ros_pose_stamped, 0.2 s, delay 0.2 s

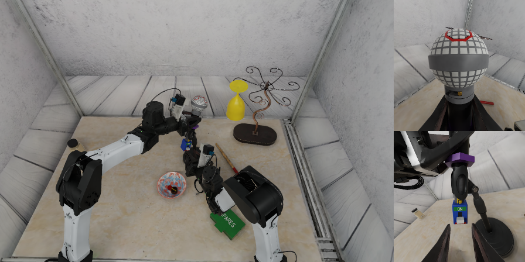R 408 -42 143, 89 45 0, 41 -81 -41, 38. L 498 -62 260, 50 -85 -17, -84 -52 17, 31. Camera -131 -80 895, 66 2 -75, 2 -100 -1
right_pose: {position: {x: 0.4084, y: -0.0421, z: 0.1426}, orientation: {x: -0.709, y: -0.017, z: -0.637, w: 0.304}}
right_gripper: {position: 0.0376}
left_pose: {position: {x: 0.4981, y: -0.0616, z: 0.2600}, orientation: {x: 0.692, y: -0.323, z: 0.531, w: 0.368}}
left_gripper: {position: 0.0312}

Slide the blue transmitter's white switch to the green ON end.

right_pose: {position: {x: 0.4195, y: -0.0380, z: 0.1437}, orientation: {x: -0.709, y: -0.020, z: -0.637, w: 0.302}}
right_gripper: {position: 0.0267}
left_pose: {position: {x: 0.4972, y: -0.0623, z: 0.2619}, orientation: {x: 0.690, y: -0.323, z: 0.532, w: 0.370}}
left_gripper: {position: 0.0167}
